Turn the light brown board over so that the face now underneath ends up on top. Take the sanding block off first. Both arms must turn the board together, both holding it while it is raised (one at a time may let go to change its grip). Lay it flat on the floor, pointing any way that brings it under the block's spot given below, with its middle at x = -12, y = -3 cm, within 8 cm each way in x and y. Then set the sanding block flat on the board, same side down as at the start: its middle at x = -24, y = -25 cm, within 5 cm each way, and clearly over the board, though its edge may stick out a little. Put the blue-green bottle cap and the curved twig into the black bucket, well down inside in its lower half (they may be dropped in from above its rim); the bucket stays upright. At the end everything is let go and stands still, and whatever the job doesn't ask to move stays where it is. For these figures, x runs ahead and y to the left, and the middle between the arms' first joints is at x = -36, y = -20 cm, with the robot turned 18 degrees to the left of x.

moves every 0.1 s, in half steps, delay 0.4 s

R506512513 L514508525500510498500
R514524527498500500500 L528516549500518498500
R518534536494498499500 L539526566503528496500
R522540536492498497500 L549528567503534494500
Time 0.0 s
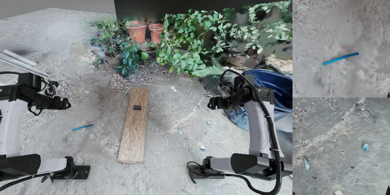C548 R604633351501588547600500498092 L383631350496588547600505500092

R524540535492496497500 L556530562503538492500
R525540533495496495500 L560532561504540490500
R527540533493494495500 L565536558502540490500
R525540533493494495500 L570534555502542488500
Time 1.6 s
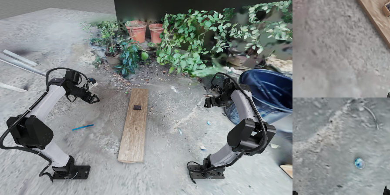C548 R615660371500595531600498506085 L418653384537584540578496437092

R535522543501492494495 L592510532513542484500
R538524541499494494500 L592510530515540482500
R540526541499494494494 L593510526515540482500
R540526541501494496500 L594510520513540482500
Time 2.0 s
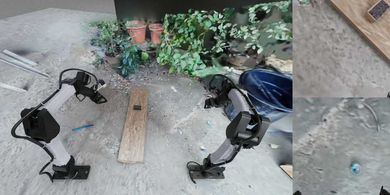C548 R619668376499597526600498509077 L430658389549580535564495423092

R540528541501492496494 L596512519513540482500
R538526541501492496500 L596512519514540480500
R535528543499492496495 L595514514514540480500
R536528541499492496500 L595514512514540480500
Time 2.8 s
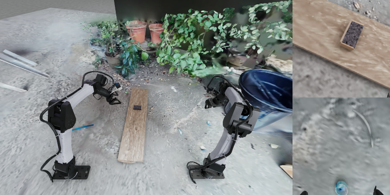C548 R627682385498598519599499516064 L456669396568571519531496405092

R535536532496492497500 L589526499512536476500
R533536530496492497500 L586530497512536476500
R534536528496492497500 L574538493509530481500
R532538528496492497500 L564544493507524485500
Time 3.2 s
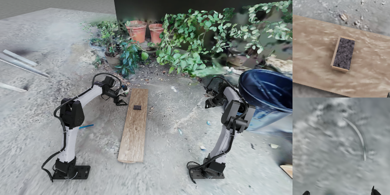C548 R631689390498599516598499519061 L469675397575565510514499401092

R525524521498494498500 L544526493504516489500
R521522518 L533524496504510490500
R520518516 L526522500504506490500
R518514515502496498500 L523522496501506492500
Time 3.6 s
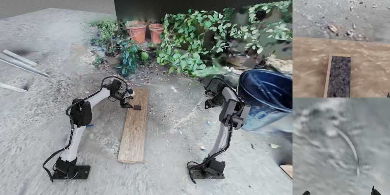C548 R635696394497599512597500523061 L480684396580560502500502400092

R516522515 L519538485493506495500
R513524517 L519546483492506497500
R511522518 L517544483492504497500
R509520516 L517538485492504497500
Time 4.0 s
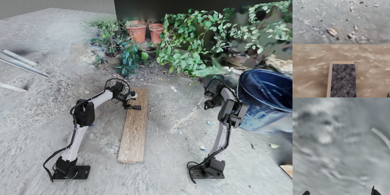C548 R636700395496599510597501524061 L483687398581558503498507400092

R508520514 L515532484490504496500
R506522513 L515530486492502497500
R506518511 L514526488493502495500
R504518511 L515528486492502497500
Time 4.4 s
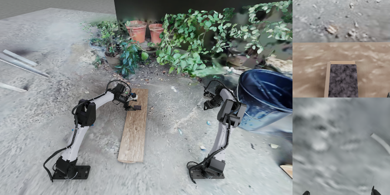C548 R636703397496599511597501525061 L484692397581558502497507400092

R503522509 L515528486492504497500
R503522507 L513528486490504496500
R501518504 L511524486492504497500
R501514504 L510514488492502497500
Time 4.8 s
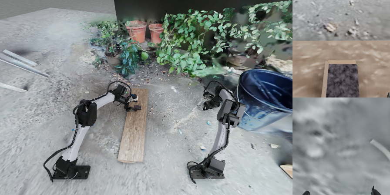C548 R637705398497599512597500525061 L485694397582557502497508400092

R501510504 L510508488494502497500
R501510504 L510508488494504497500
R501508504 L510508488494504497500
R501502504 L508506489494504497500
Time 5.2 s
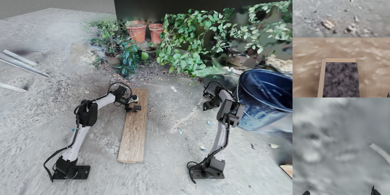C548 R637706398497599512597500525061 L486696397582558501497506400092

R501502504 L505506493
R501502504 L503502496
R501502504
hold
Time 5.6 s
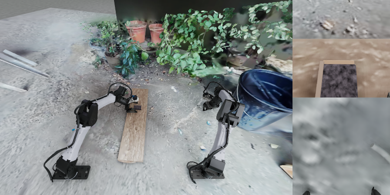C548 R637707398496599511597501525060 L486697396582557500496505400092

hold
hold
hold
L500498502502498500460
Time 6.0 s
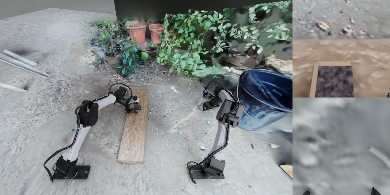C548 R637707399497599512597500525060 L487697395582557498495504400092

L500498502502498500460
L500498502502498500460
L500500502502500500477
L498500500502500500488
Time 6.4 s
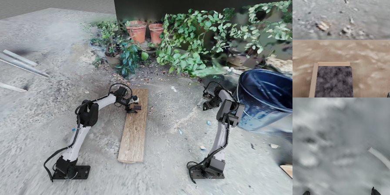C548 R637707399497599512597500525060 L487697395582557498495503400071

L498500500502500500491
L498500500502500500491
L498500500500500500492
R500490498 L501480492
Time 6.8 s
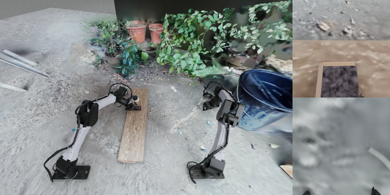C548 R637707399497599512597500525060 L487697395583556498496503400039

R500478498 L504458487500502500490
R504466503502504500500 L517446462499502504490
R507456507508508499500 L530434442501502506490
R515452517516516499500 L541432426505500509490
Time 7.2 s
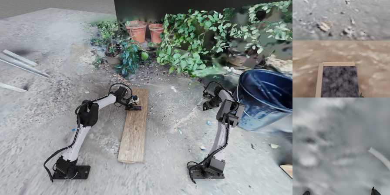C548 R637707399497599512597500525060 L487697395583556499496504400038

R521448518520524499500 L543430426507498507490
R529446521526530502500 L536432433509494508490
R534444516528532505500 L527438438507490507490
R535438518530534505500 L523446437507488507490
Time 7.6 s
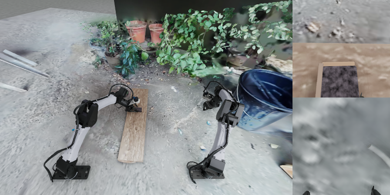C548 R637707399496599511597501524060 L490696386580560495494500400038

R533438518530534505500 L524452433505488507490
R529446519528532505500 L524454431505490507490
R527452519526530504500 L522454433507490505490
R524464512520522503500 L519456434508490503490
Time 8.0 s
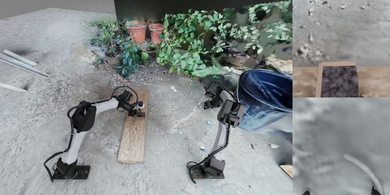C548 R643707403499598521599499512060 L496692373576565497494502400038

R519474505513514504500 L515456434508488501490
R514484500510510504500 L514458431508488501490
R513494496508508501500 L512460431508488501490
R507500493506506503500 L510462431508488499490
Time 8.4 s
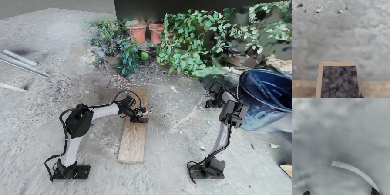C548 R646707407501595531600499499060 L500691358572569498496502400038

R508506491504506503500 L506464432508488499490
R508504491504506503500 L501466433506488499490
R506504491503506505500 L503466434507488497490
R506504491501506504500 L501466433507488495490
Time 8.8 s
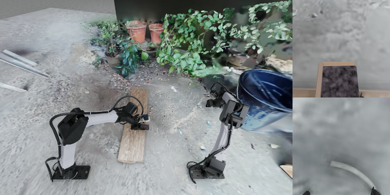C548 R647707408502594534600499498060 L503690344570571501497505400038

R506504491501506504500 L497468433507488495490
R506504491501506504500 L493470432507488495490
R506504491501506504500 L493472434507486493490
R506504491501506504500 L491474436508486491490
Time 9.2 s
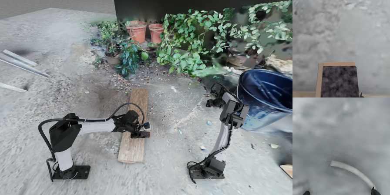C548 R648707408502594535600499497060 L503690329569572504499506400038

R506504491501504504500 L487476437506488491490
R506504491501504504500 L482476438504488490490
R506504491 L482476438504488490490
R506504491 L480478438504488489490
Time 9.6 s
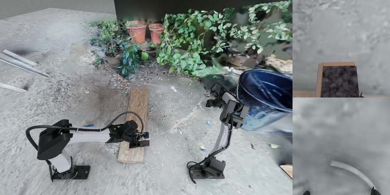C548 R648707408502594535600499497060 L501690315570571506500509400038

R506504491 L478480439504488489490
R506506491 L474484441502488488490
R506506491 L473484443500488486490
R506506491 L471486444500490486490
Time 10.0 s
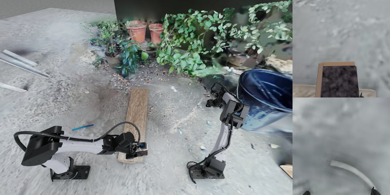C548 R648707408501594535600500497060 L498691301572569508501510400038

R506504491 L469490446498490486490
R506504491 L464492447499490484490
R506506489 L462496449497490483490
R506504491 L463502457496490485490
